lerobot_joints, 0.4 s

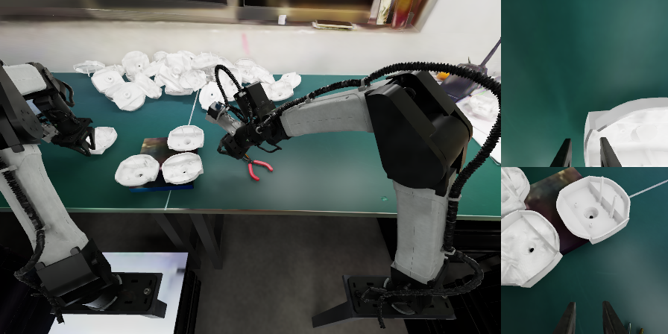R joints 42 118 80 -9 -18 -14, 363 86 83, 28 66 -70, 90 -43 -5, 25. L joints 28 132 108 -66 0 -58, 391 518 34, -1 -1 -100, 100 -6 -1, 25. Camera -86 3 563, 62 1 -79, 1 -100 0
{"right_j1.pos": 42.1, "right_j2.pos": 118.4, "right_j3.pos": 80.4, "right_j4.pos": -8.8, "right_j5.pos": -17.8, "right_j6.pos": -13.7, "right_grip.pos": 26, "left_j1.pos": 28.1, "left_j2.pos": 132.3, "left_j3.pos": 108.1, "left_j4.pos": -66.5, "left_j5.pos": 0.3, "left_j6.pos": -58.4, "left_grip.pos": 27}

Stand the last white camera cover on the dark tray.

{"right_j1.pos": 37.1, "right_j2.pos": 121.0, "right_j3.pos": 83.1, "right_j4.pos": -9.3, "right_j5.pos": -33.9, "right_j6.pos": -28.9, "right_grip.pos": 28, "left_j1.pos": 28.1, "left_j2.pos": 132.1, "left_j3.pos": 108.1, "left_j4.pos": -66.5, "left_j5.pos": 0.3, "left_j6.pos": -58.4, "left_grip.pos": 27}
